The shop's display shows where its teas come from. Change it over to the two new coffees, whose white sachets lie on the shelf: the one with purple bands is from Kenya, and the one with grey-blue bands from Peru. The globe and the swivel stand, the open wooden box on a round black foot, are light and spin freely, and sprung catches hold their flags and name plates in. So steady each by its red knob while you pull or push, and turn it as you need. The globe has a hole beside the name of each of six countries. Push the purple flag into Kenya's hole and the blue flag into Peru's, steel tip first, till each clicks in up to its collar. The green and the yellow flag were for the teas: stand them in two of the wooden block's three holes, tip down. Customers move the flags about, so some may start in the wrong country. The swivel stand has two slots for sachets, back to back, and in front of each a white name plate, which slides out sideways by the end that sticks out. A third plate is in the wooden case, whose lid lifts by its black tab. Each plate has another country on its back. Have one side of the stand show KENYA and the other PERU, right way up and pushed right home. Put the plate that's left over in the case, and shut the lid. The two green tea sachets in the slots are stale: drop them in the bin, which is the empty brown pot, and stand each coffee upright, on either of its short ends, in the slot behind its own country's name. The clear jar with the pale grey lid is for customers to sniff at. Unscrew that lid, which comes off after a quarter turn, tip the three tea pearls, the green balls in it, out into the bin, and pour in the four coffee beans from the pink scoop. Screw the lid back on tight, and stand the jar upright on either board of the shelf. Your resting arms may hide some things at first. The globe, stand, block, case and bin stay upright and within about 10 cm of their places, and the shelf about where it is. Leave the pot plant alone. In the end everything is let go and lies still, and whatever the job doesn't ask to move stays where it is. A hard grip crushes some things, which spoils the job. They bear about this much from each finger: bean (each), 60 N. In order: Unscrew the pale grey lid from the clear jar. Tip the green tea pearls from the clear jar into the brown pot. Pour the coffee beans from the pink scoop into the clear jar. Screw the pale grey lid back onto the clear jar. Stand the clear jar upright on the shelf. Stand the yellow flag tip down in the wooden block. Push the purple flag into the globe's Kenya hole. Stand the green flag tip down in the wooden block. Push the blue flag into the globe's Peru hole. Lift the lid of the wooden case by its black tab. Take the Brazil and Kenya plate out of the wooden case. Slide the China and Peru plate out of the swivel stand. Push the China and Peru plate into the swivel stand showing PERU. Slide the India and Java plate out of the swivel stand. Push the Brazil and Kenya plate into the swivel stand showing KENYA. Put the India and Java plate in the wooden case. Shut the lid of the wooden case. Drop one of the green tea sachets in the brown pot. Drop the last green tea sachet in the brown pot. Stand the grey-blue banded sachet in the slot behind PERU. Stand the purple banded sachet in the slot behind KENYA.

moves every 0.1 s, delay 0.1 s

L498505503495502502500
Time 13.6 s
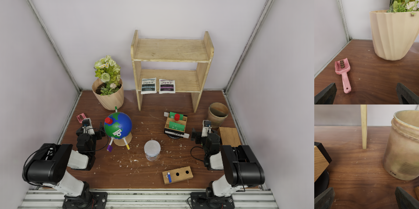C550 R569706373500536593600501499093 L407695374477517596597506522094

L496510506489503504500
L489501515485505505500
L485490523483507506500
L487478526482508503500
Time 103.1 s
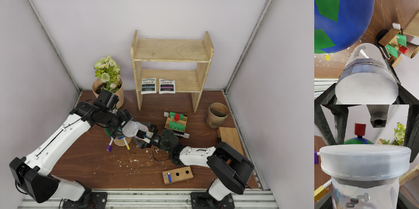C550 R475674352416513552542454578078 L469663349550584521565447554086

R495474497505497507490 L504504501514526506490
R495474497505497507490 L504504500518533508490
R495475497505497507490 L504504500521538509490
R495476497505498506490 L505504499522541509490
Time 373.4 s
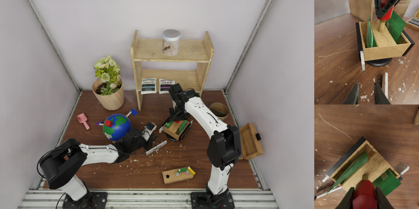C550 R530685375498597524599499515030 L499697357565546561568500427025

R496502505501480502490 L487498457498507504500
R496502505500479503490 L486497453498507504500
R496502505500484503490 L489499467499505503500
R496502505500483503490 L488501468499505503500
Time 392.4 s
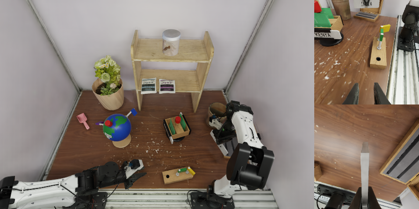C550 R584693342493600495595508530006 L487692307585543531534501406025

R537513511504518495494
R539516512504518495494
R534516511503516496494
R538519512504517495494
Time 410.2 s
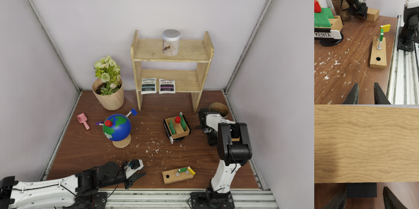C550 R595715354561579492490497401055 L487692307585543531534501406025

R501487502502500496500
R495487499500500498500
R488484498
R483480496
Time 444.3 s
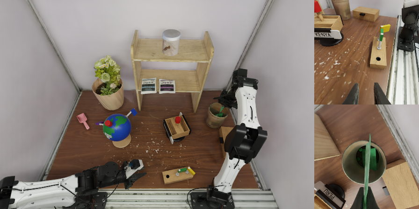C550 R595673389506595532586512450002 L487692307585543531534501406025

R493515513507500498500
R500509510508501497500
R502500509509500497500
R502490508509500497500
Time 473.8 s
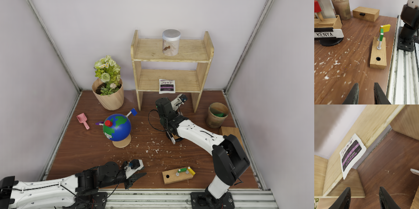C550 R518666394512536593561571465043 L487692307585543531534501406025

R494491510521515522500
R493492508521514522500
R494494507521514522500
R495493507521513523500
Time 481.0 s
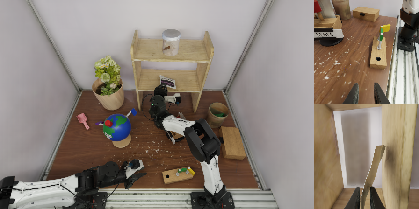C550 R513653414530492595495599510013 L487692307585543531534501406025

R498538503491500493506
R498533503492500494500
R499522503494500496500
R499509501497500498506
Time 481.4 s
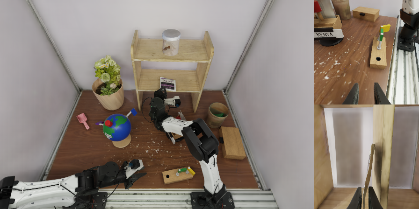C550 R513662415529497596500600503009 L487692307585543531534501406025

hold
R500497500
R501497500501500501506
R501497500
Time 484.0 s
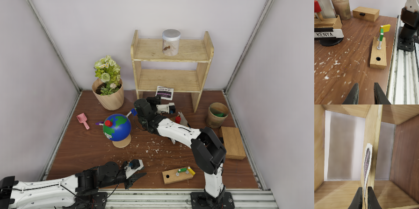C550 R506657393537517591509597478007 L487692307585543531534501406025

R504488470479491484500
R507495475478489484500
R507498478477488484500
R506498479478486485500
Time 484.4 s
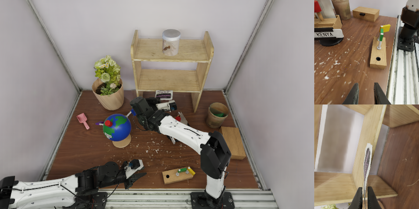C550 R505654387532530590524589462007 L487692307585543531534501406025

R506497480478485485500
R508497481479484484500
R508495481479483484500
R510496483480482484500
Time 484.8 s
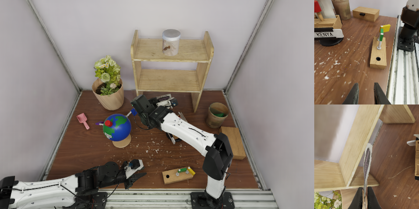C550 R505655382523546586540576449007 L487692307585543531534501406025

R512495484481482485500
R513496483482481485500
R512495483482480485500
R511494483483479485500
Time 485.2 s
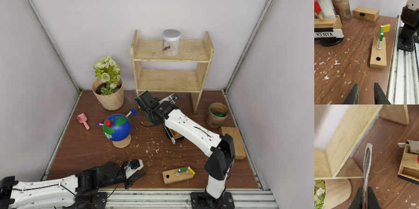C550 R506656379515560579558560444007 L487692307585543531534501406025

R511494484484478486500
R512495484485477486500
R512496483485477486500
R512494483486476487500
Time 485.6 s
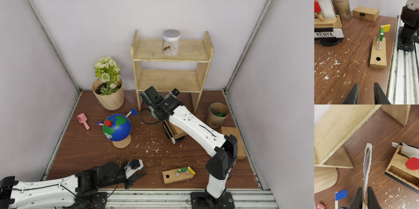C550 R508658376508571570574542448007 L487692307585543531534501406025

R511493483487475488500
R512495484488475488500
R512495483489474488500
R512494483489473489500
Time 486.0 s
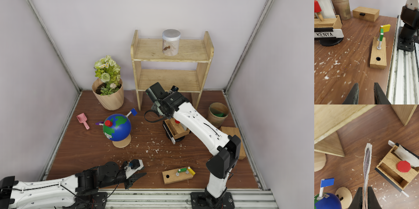C550 R511659374501580559588527461007 L487692307585543531534501406025

R512493483490473490500
R512492484491472491500
R512494483491472491500
R512495483491471492500
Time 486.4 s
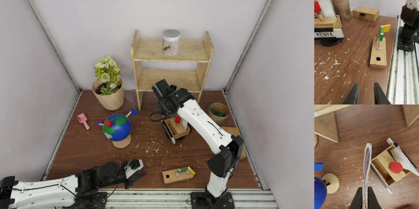C550 R514661371495587549597516481007 L487692307585543531534501406025

R512494483492471493500
R512496484492471493500
R512497484493470493500
R513498485493470493500
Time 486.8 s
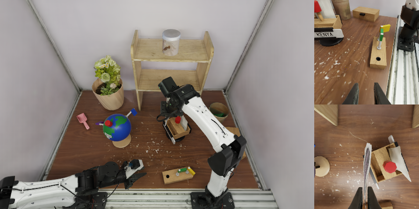C550 R517662368489592538599509505007 L487692307585543531534501406025

R513500487494471493500
R510499489496478495500
R508500491497482495500
R507501493497485495500
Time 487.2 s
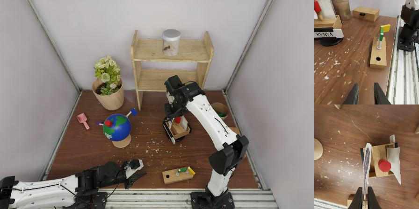C550 R521663366487595530596505527007 L487692307585543531534501406025

R509502495497487495500
R510503496497489495500
R509504498498492495500
R508505499498494495500
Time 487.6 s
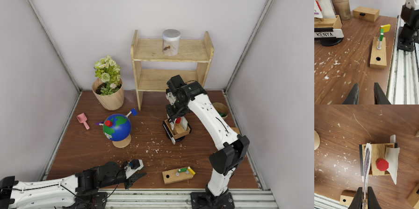C550 R523663365487596526593503537007 L487692307585543531534501406025

R505505499498496496500
R504505499498497497500
R504504498498498497500
R504504498498499497500
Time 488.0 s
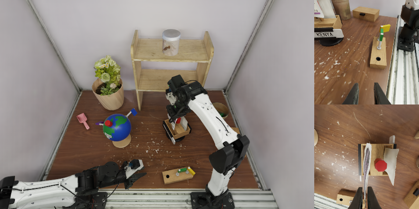C550 R524664366487596526592501540007 L487692307585543531534501406025

R503504498498499497500
R503504498498499497500
R503503498
R502501499
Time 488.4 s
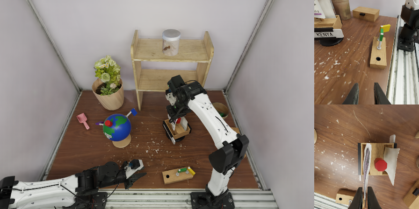C550 R524664366488596525591501541007 L487692307585543531534501406025

hold
hold
R500498501
R500498501
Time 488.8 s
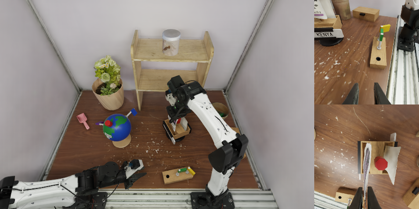C550 R525665365489597523591501541007 L487692307585543531534501406025

hold
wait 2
R500502500499497500500
R500505499498494499500
R500508500497491498500
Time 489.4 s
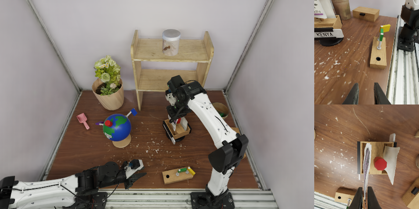C550 R525665365489597524591500542007 L487692307585543531534501406025

R500511501497490498500
R500513502498493499500
R499514502499496500500
R498517502
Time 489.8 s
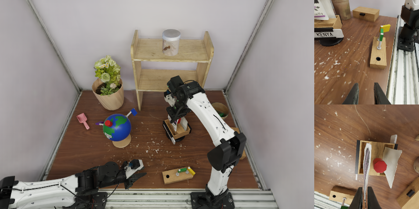C550 R525667366491597521587498549007 L487692307585543531534501406025

R498517502
R498516503
R497515503502500503500
R498515503503500503500
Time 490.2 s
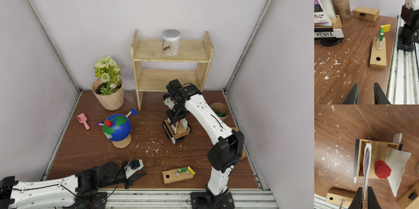C550 R525674366492598519587498550007 L487692307585543531534501406025

R498513502503500504500
R498509502504500504500
R498504502504500504500
R498502500504500504500
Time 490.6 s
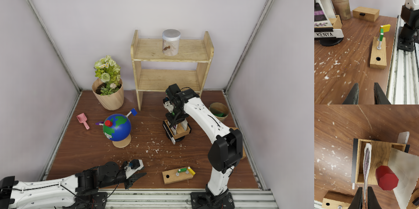C550 R525681367493598518587498550007 L487692307585543531534501406025

R499501498503500503500
R500502496502500503500
R500501495501500503500
R500501495
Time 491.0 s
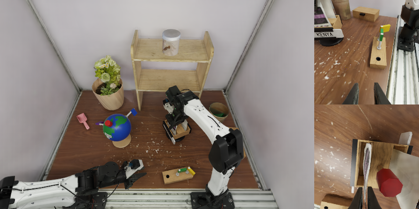C550 R525683367492598519587497550007 L487692307585543531534501406025

R500500495
R500500496
R500500496
R500500496
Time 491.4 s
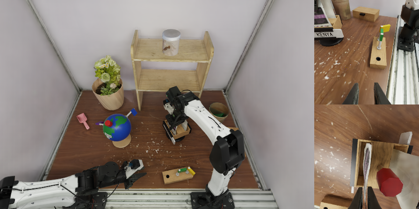C550 R525683366492598519587497550007 L487692307585543531534501406025

R500500496
R500500496
R499500496
R499500497
R499500497
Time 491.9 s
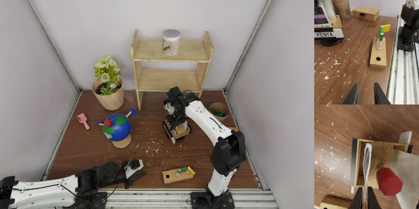C550 R526683366491597520587498549006 L487692307585543531534501406025

R499500497
R499500497
R499500497
R499500498
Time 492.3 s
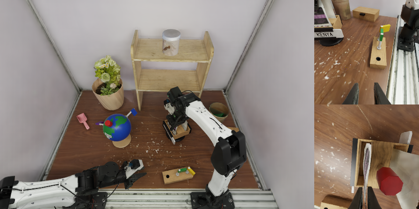C550 R526683366490597520587499549006 L487692307585543531534501406025

hold
hold
hold
hold
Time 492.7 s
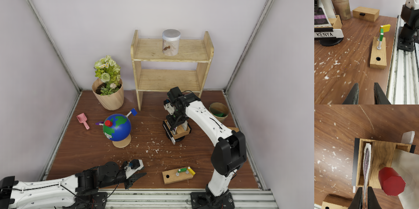C550 R525683366489597519587500550006 L487692307585543531534501406025

hold
R501500501500500499514
R501500501500500499514
R501500501500500499509
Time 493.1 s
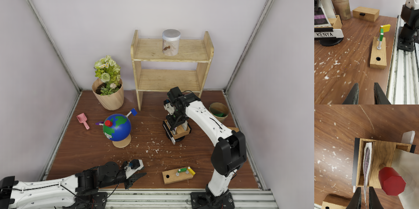C550 R525683365489597519587500550015 L487692307585543531534501406025

hold
R500499502
R500499503
R502494498500500498500
R505489494498500498500
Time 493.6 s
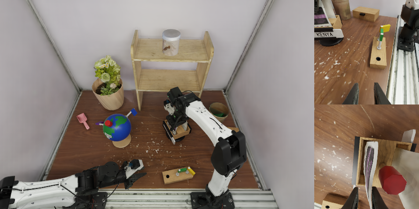C550 R525683365489598519587500550019 L487692307585543531534501406025

R506476491
R507465489
R514466481499499499500
R523475472499499499500
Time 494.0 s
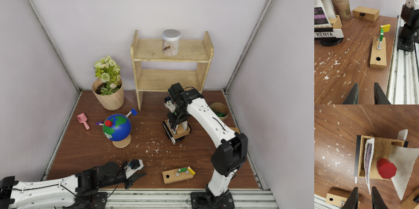C550 R526674364489597519587500550019 L487692307585543531534501406025

R522489473498499498500
R525489470
R524491472
R524494473
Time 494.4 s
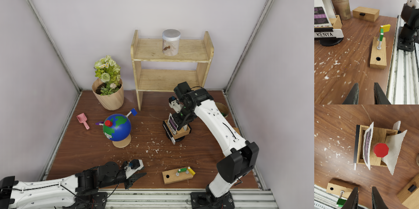C550 R532668357489597520586499551019 L487692307585543531534501406025

R522493476
R518495479
R515497482
R513499485
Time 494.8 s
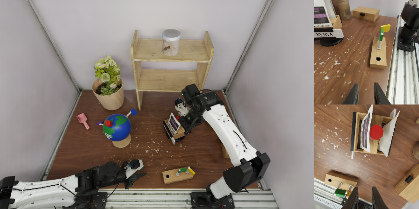C550 R538665350490597520586499551019 L487692307585543531534501406025

R511499487
R509499488
R507500490
R506500491
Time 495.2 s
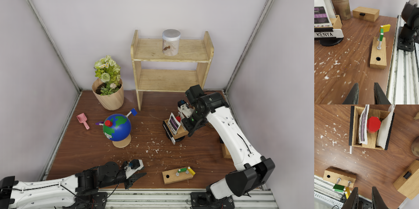C550 R541664347491598520586498551019 L487692307585543531534501406025

R507500491499501501500
R507499491
R505500492
R502500494
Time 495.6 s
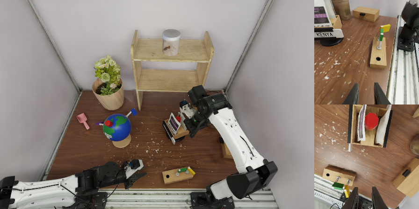C550 R543663346491597520587498550019 L487692307585543531534501406025

R501502495
R501503496
R500503496
R500502496
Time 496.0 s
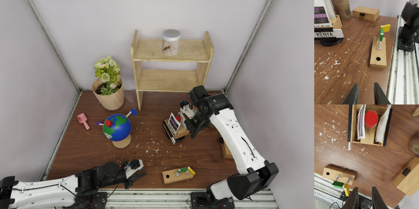C550 R544663345491598520587498550019 L487692307585543531534501406025

R500502497
hold
hold
hold
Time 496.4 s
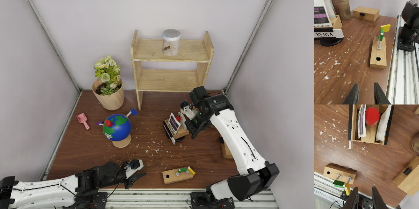C550 R544663344490598519587499550019 L487692307585543531534501406025

hold
hold
hold
hold
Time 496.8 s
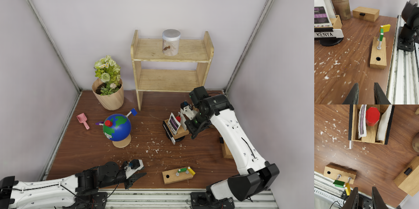C550 R544663344490598519587499550019 L487692307585543531534501406025

hold
hold
hold
hold
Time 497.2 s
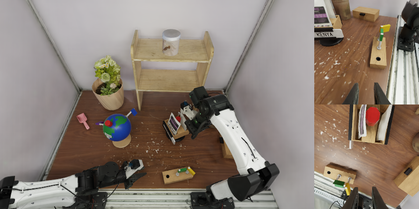C550 R544663344490598519587499550019 L487692307585543531534501406025

hold
hold
hold
hold
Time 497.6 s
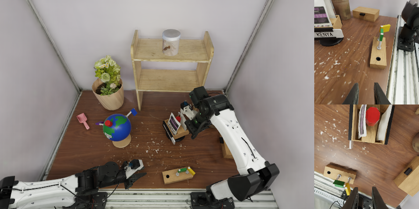C550 R544663344490598519587499550019 L487692307585543531534501406025

done
